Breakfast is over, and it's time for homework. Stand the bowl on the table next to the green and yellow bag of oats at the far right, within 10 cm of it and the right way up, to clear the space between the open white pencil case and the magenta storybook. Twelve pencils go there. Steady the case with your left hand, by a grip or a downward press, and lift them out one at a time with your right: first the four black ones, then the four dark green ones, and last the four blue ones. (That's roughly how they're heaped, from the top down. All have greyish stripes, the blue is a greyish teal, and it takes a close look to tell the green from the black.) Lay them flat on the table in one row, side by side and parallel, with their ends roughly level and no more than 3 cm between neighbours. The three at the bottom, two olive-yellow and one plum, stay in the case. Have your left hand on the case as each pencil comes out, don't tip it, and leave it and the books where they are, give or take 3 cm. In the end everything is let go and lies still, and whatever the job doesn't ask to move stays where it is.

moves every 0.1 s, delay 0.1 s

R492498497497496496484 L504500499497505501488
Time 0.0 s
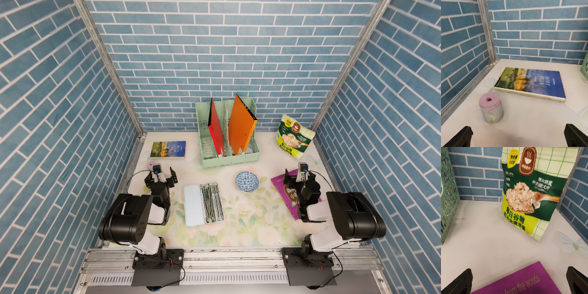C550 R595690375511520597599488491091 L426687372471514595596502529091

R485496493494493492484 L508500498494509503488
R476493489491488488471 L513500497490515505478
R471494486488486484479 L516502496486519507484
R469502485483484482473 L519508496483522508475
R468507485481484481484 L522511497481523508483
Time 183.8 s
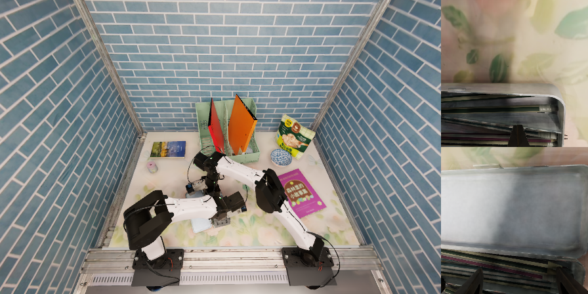C550 R483708346479595477466515593070 L500712326504596528522526406000

R505509500499500496500 L498517498
R505509500499500497500 L497517498
R505509500499500497500 L497517498
R505510500499500497500 L497517498
R505510500499500497500 L497517498
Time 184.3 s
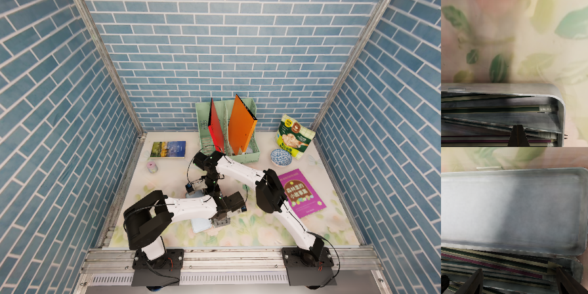C550 R483707346479595476465515593070 L500712326504596528522526406000

R505509500499500497500 L497517498
R506509500500499497500 L497517498
R507509501501494498500 L497517498
R508509502503490498500 L497517498
R509509502504487498500 L497517498
R509509502504485499500 L497517498
R509509503505483499500 L497517498
R509510503505482499500 L497517498
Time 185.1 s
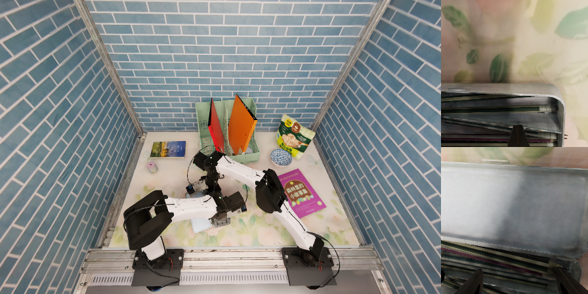C550 R484708346481595477455512589070 L500712326504596528522526406000

R508509503505483499500 L497517498
R508509503504484499500 L497517498
R507509502503488499500 L497517498
R506509502502491498500 L497517498
R506509501501494498500 L497517498
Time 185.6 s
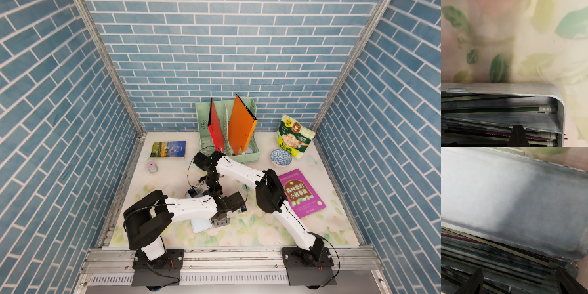C550 R485708347482596479443507582070 L500712326504596528522526406000

R505508501501495498500 L497517498
R505508501500496498500 L497517498
R505508501500496498500 L497517498
R505508501500496498500 L497517498
R505508500500496498500 L497517498
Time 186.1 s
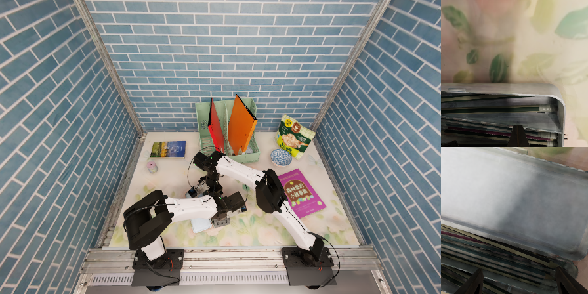C550 R485708347483596479442507581070 L500712326504596528522526406000

R505508501500497498500 L497517498
R505508501500497498500 L497517498
R505508501500497498500 L497517498
R505508500500497498500 L497517498
R505507500500498498500 L497517498
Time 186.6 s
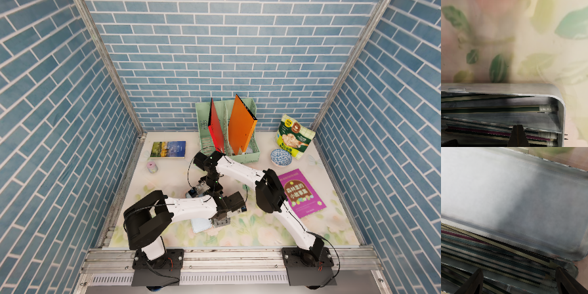C550 R485708347483596479441507581070 L500712326504596528522526406000

R505507500500498498500 L497517498
R505507500 L497517498
R505507500 L497517498
R504507500 L497517498
R505507500500500497500 L497517498
R506507500499502496500 L497517498
R507507500499505495500 L497517498
R507507500498509494500 L497517498
R508507500498511493500 L497517498
R509507500498512493500 L497517498
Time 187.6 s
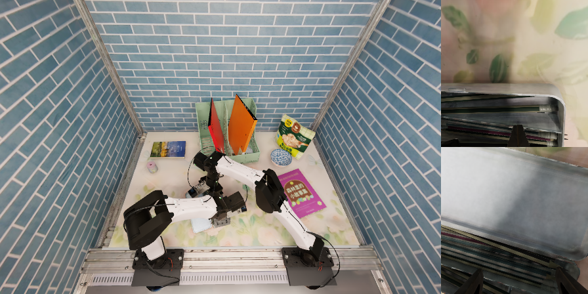C550 R485709347483596479446509583070 L500712326504596528522526406000

R509507500498513492500 L497517498
R510507500498513492500 L497517498
R510507501499513492500 L497517498
R510508501499512492500 L497517498
R510508502500509493500 L497517498
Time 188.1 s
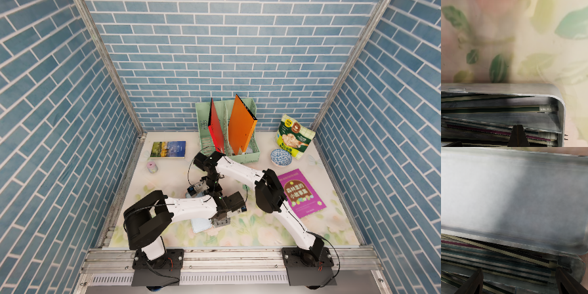C550 R486709347484596479457513590070 L500712326504596528522526406000

R509508503501506493500 L497517498
R508509503501503494500 L497516498
R508508504502502495500 L497516498
R507507505502502496500 L497517498
R506506505503502496500 L497517498
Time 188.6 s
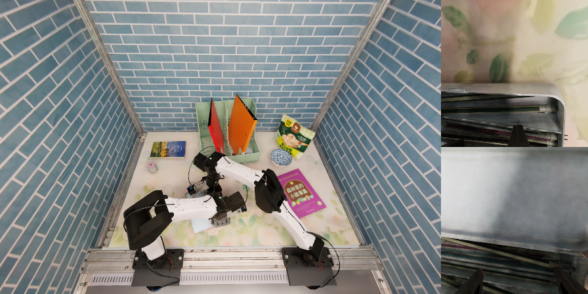C550 R486710347485597479461514591070 L500712326504596528522526406000

R506506506503502496500 L497516498
R506506507503502496500 L497517498
R505506507504501497500 L497517498
R505505508504501497500 L497517498
R505505508504501497500 L497517498
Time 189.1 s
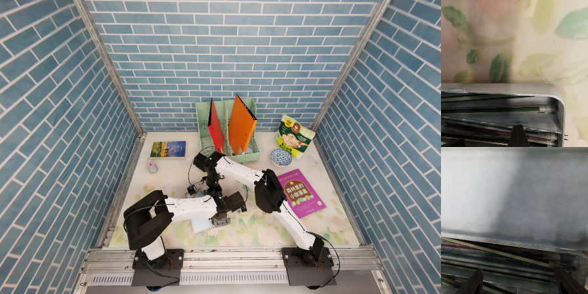C550 R486710347486597480461514591070 L500712326504596528522526406000

R504505508504502497500 L497517498
R504505508504502497500 L497517498
R504505508504502497500 L497517498
R504504507503501498500 L497516498
R503504507503501499500 L497516498
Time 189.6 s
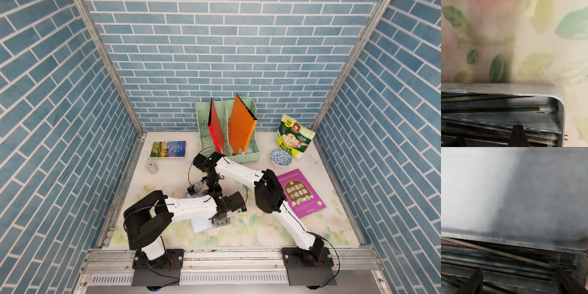C550 R487710347488597481462513591070 L500712326504596528522526406000

R502503506 L497517498
R500502506 L497517498
R499499505 L497517498
R498498504 L497517498
R497497504 L497516498
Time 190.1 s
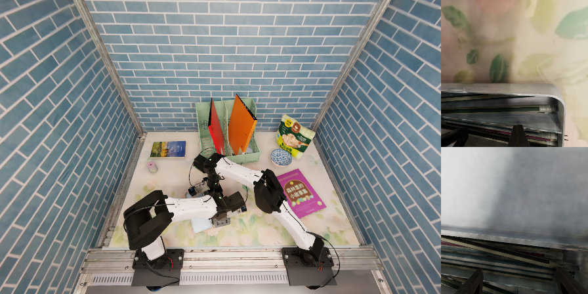C550 R488712348490598482462513592070 L500712326504596528522526406000

R497497504 L497517498
R497497504 L497517498
R497497504 L497517498
R497497504 L497517498
R497497504 L497517498
R497498504 L497517498
R497498503 L497516498
R497498503 L497517498
R497498503 L497517498
R498499505502500501500 L497517498
R499499507504500500500 L497517498
R499499508504500500500 L497516498
R498498509505500500500 L497517498
R498498510505500500500 L497517498
R498497510506500500500 L497517498
R498493510506500501500 L497517498
R497490510506500502500 L497517498
R497486509506500502500 L497517498
R497483508506500503500 L497517498
R497483509506500503500 L497516498
R497483509506500503500 L497517498
R497483509506500503500 L497517498
R497483509506500503500 L497517498
R497483509506500503500 L497517498
